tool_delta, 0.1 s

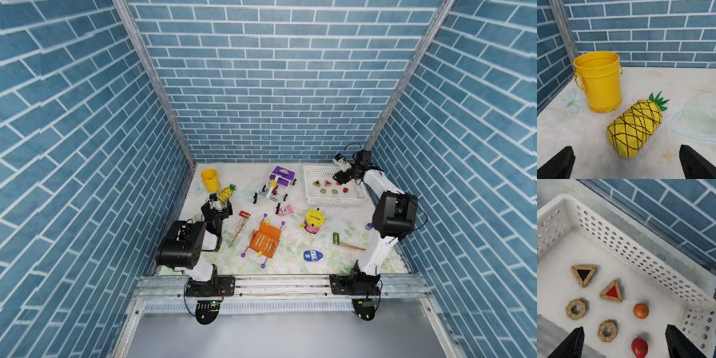R 405 717 657, -20 74 64, 83 -22 51, 72. L -248 760 497, -14 20 97, 99 3 14, 92. Camera 864, 1 76 65, 100 -1 0

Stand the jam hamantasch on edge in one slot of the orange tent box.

R481486535523484491497
